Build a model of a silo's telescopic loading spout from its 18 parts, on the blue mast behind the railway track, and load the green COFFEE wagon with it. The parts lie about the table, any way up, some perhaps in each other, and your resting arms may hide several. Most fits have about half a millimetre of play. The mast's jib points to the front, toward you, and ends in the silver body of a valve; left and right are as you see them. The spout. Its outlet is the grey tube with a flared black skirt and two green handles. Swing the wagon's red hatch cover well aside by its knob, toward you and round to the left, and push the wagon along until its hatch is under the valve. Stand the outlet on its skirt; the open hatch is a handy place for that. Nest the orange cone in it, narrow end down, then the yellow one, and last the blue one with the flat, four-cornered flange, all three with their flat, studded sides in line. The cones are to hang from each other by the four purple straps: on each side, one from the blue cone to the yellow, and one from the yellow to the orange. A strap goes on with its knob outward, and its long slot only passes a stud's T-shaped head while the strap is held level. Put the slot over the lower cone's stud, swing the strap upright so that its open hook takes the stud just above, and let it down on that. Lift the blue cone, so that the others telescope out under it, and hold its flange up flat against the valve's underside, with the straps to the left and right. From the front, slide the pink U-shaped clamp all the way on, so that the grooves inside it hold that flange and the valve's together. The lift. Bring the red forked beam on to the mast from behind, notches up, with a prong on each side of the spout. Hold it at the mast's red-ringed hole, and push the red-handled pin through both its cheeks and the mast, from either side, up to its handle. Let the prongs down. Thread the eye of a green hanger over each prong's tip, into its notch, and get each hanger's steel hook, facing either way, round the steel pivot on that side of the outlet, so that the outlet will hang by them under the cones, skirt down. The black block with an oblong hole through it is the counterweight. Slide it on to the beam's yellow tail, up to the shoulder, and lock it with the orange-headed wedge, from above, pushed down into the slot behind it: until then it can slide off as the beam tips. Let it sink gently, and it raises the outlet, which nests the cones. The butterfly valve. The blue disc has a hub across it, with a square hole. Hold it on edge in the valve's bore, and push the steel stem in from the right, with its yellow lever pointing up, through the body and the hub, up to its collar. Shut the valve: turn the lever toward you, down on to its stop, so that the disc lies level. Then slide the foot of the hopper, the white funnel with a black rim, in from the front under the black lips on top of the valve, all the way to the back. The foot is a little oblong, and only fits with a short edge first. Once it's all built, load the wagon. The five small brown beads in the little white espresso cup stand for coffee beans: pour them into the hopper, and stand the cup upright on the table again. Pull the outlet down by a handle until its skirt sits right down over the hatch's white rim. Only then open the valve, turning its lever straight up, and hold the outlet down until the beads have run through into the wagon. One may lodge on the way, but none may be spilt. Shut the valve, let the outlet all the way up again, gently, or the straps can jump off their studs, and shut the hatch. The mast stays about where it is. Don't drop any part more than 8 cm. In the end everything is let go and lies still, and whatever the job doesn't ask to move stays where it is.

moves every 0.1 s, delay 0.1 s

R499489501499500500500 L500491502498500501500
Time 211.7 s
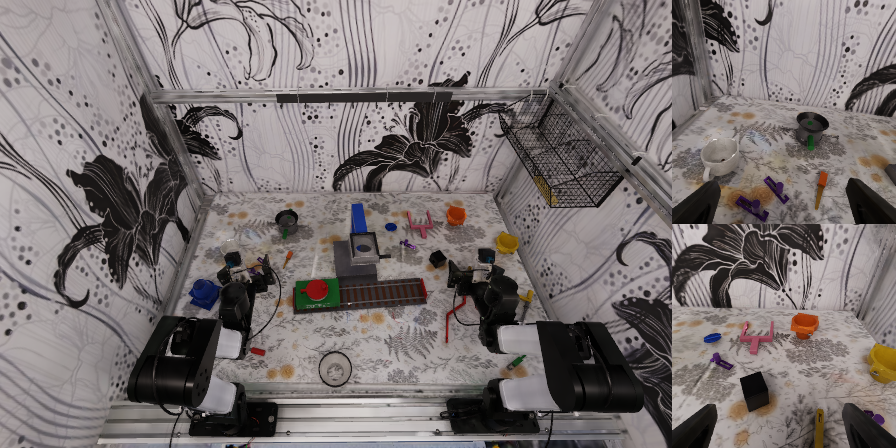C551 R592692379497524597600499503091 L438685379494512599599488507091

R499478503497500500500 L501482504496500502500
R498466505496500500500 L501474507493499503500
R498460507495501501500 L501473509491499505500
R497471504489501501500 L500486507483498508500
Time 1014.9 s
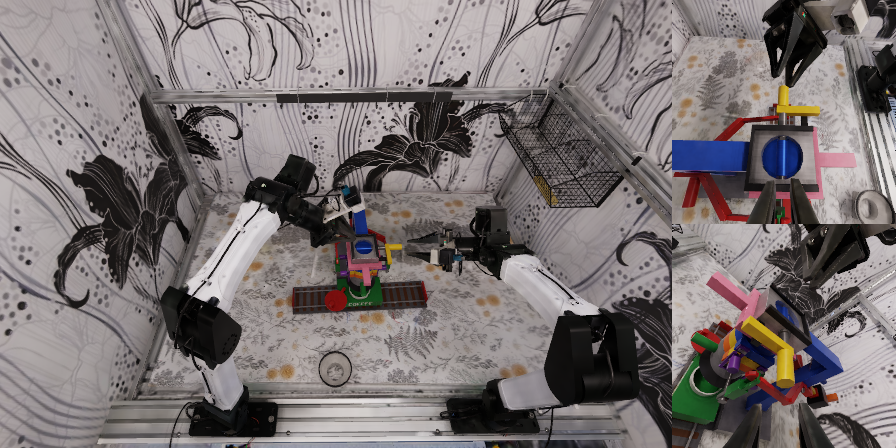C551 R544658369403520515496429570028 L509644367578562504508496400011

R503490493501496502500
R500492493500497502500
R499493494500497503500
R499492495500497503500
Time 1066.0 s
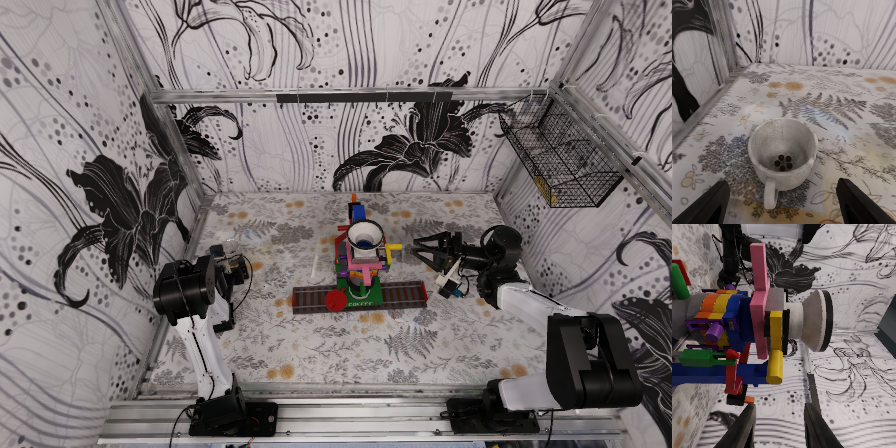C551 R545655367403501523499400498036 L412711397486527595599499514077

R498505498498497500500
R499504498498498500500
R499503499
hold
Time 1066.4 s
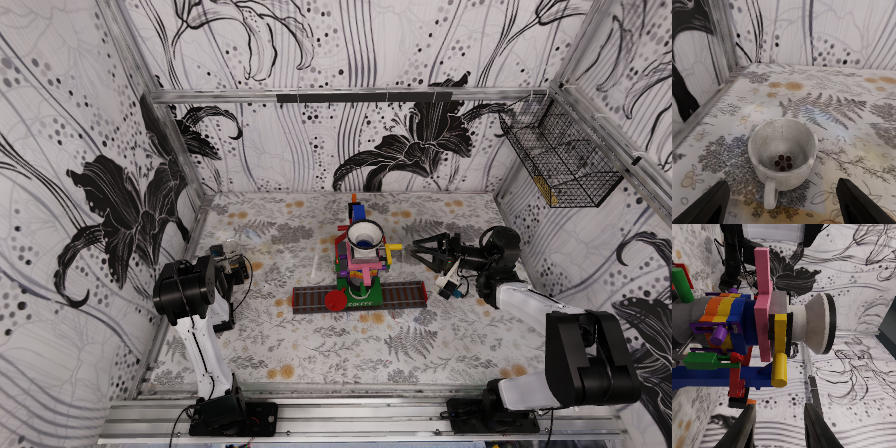C551 R545656367402501521499400499036 L412711397486527595599499514077

hold
hold
hold
L499502508
L498503514500499500500
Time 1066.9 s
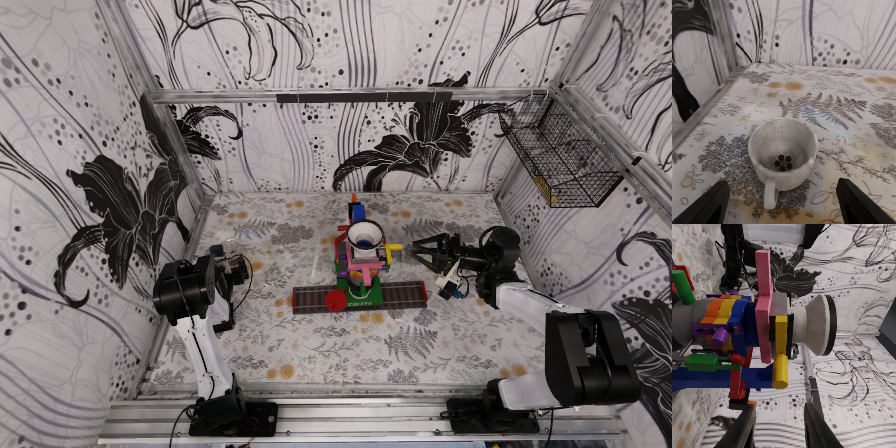C551 R545656367402501521499400499036 L412711397486527595599499514077

L497504518
L498505516499498501500
L498506509
L499507507497499500500
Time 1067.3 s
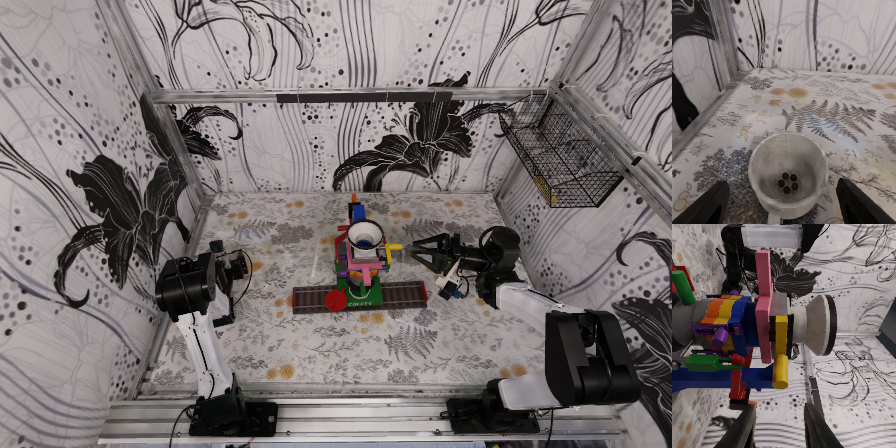C551 R545656367402501521499400500036 L411711402485525596599499516077

L500506507
L499506509
L499507509
L500507509
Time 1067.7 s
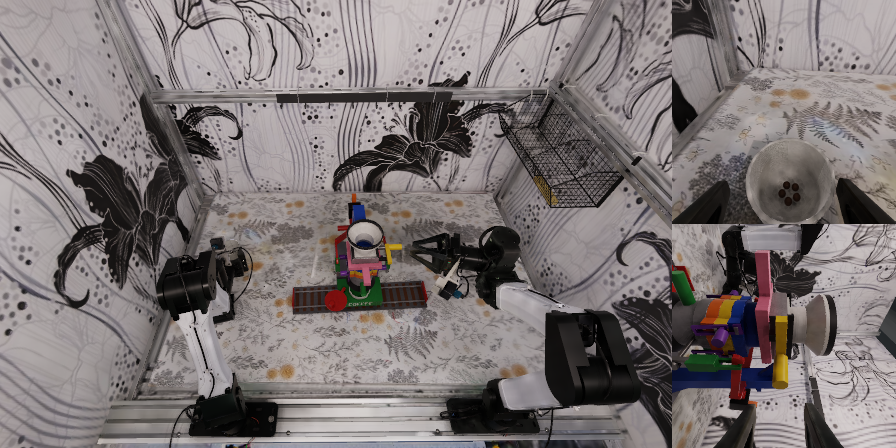C551 R545656367402501521499400500036 L410712405485525596599500516077

L500507507
L501505504
L502504502
L502504501
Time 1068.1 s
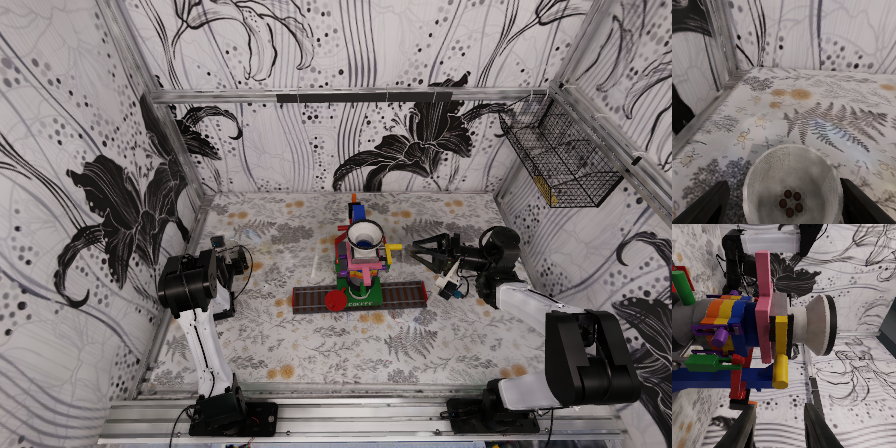C551 R545656367402501521499400500036 L410713407485526595599499516077

L502503501
L502503501
L501502501
hold
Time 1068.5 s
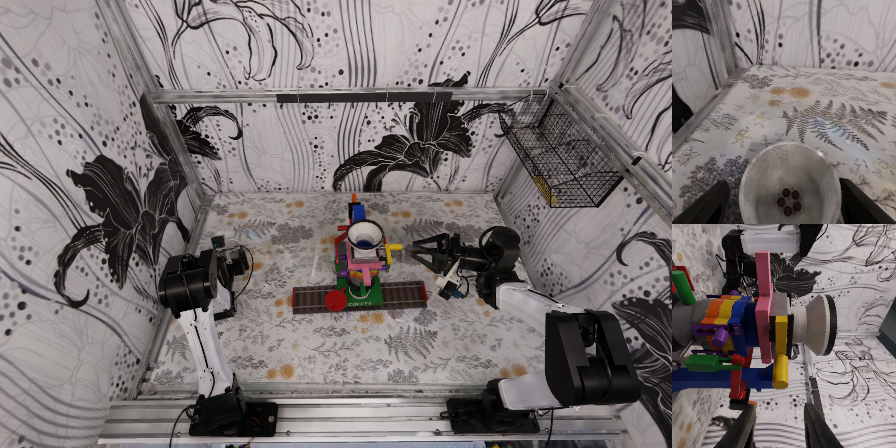C551 R545656367402501520499400500036 L410713407485527595599500516077

hold
hold
hold
hold
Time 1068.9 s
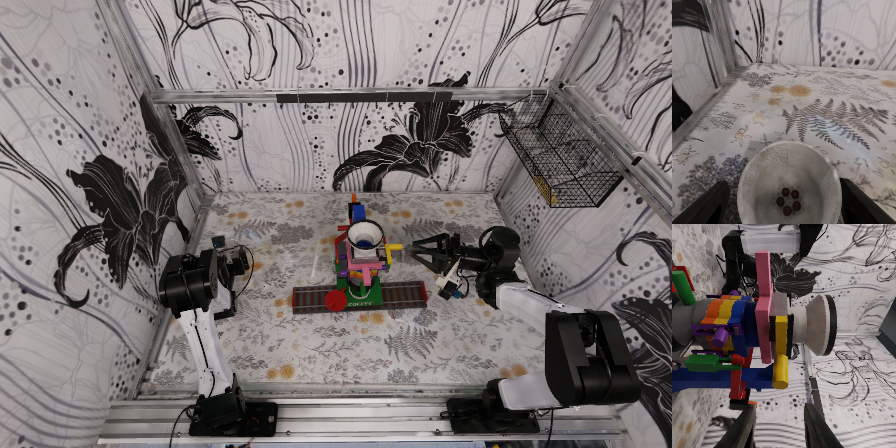C551 R545656367402501520499400500036 L410714407484527595599500516077

hold
L500499500501500500460
L500499500500500500460
L500500500500500500460
L500500500500500500460
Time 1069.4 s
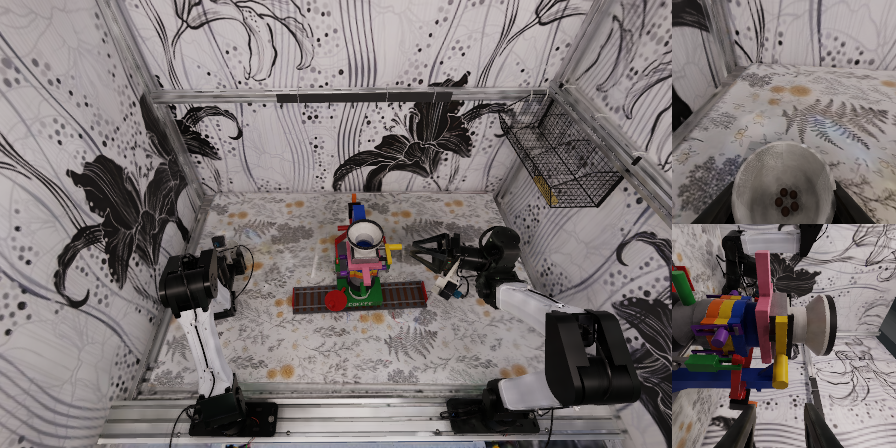C551 R545656367402501520499400500036 L410713407484527595599500516059

L500500500500500500460
L500491500
L500483500
L500470500
L500456500
